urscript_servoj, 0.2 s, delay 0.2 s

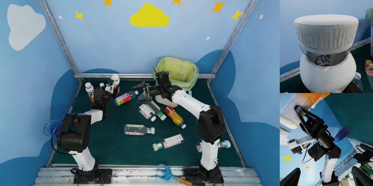R joints 30 114 97 -13 -59 100, 382 75 252, -4 96 -27, -60 -24 -76, 84. L joints -5 100 49 52 15 12, 499 214 225, 94 -35 1, -34 -91 -23, 42. Camera -107 61 862, 64 -1 -77, -1 -100 1
servoj([0.5318, 1.9871, 1.6862, -0.2216, -1.0368, 1.7518]) # right
rq_move(17) # right
servoj([-0.0951, 1.7473, 0.8606, 0.9054, 0.2605, 0.2161]) # left
rq_move(135) # left

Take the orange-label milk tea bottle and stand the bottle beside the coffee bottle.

servoj([0.5316, 1.9871, 1.6853, -0.2218, -1.0368, 1.7569]) # right
rq_move(15) # right
servoj([-0.1160, 1.8865, 0.9965, 0.8218, 0.0496, 0.0867]) # left
rq_move(146) # left
